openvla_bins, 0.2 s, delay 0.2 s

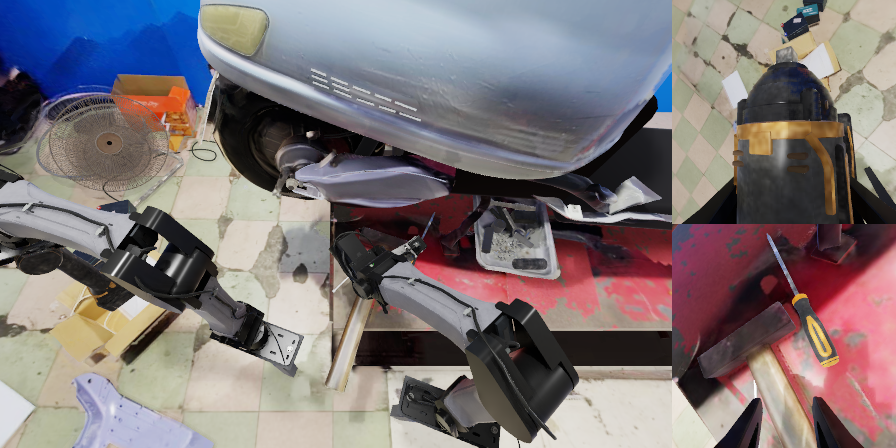R 128 97 778, 37 -9 92, 60 78 -17, 39. L -572 42 614, -50 29 81, 75 -32 58, 65. Camera 812, 0 -51 -86

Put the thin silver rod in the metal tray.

114 131 129 125 133 121 94 128 128 128 128 128 128 67
